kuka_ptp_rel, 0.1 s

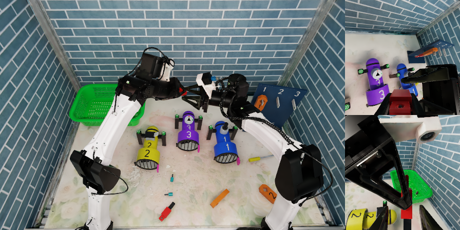R joints 19 104 87 11 -54 -12, 437 -12 338, 29 96 -6, 95 -28 12, 43. L joints -26 116 136 -58 20 -29, 441 13 350, 50 -64 -58, -31 -77 56, 23. Camera -106 45 886, 63 0 -78, -1 -100 0

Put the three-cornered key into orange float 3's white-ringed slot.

R: PTP_REL {A1 0.09, A2 0.17, A3 0.19, A4 0.03, A5 0.07, A6 0.01}
R: GRIP(43.5)
L: GRIP(0.0)
